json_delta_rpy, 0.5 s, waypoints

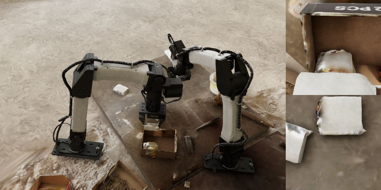R 384 -83 114, 37 16 -91, 33 -94 -3, 57. L 63 7 140, -12 2 -99, 2 -100 -3, 56. Camera -579 -34 919, 72 9 -69, 12 -99 0

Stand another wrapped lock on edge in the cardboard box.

{"right": {"position": {"x": 21.8, "y": -2.8, "z": 17.0}, "rotation": {"roll": -0.3, "pitch": -5.2, "yaw": -0.9}}, "left": {"position": {"x": 0.5, "y": -5.1, "z": 0.5}, "rotation": {"roll": -0.7, "pitch": 0.5, "yaw": -0.1}, "grip": 0.32}}
